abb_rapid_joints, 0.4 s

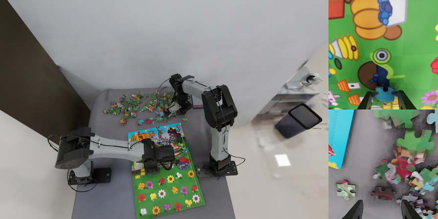R joints 23 113 80 -56 0 -99, 334 -166 28, 0 0 -100, 84 54 0, 53. L joints -86 102 64 -52 0 -2, 24 5 24, 0 0 -100, -99 -11 0, 36. Camera -163 -49 876, 51 -2 -86, -5 -100 -1
T_ROB_R: MoveAbsJ [23.5,113.4,80.1,-56.4,0.1,-99.5], vmax, fine, tool0;
T_ROB_R: g_MoveTo 53.0;
T_ROB_L: MoveAbsJ [-85.7,102.1,63.9,-51.6,0.1,-1.7], vmax, fine, tool0;
T_ROB_L: g_MoveTo 36.3;

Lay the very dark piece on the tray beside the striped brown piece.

T_ROB_R: MoveAbsJ [24.0,114.8,79.5,-54.6,0.1,-101.9], vmax, fine, tool0;
T_ROB_R: g_MoveTo 52.0;
T_ROB_L: MoveAbsJ [-85.3,102.7,62.9,-50.0,0.1,-1.3], vmax, fine, tool0;
T_ROB_L: g_MoveTo 32.2;
